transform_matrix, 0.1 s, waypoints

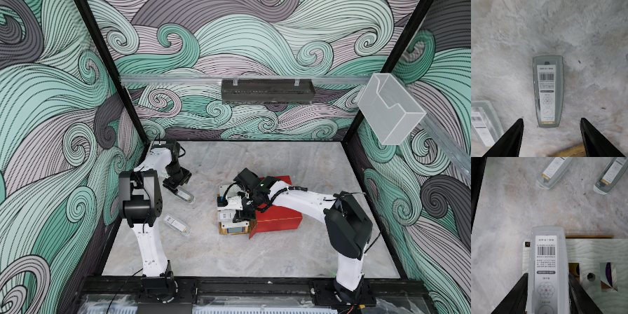R 244 77 106, -4 52 -85, 100 10 1, 44. L 391 321 69, 1 0 -100, 86 -50 1, 66. Camera -122 68 884, 65 1 -76, 1 -100 0
right matrix: -0.090 0.995 -0.039 0.244 0.847 0.097 0.523 0.077 0.524 0.014 -0.851 0.106; gripper: 0.044
left matrix: 0.505 0.863 0.008 0.391 0.863 -0.505 0.000 0.321 0.005 0.007 -1.000 0.069; gripper: 0.066

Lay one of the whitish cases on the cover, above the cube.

right matrix: -0.096 0.995 -0.031 0.244 0.845 0.098 0.526 0.076 0.526 0.024 -0.850 0.110; gripper: 0.035
left matrix: 0.500 0.866 0.005 0.391 0.866 -0.500 -0.004 0.321 -0.001 0.007 -1.000 0.070
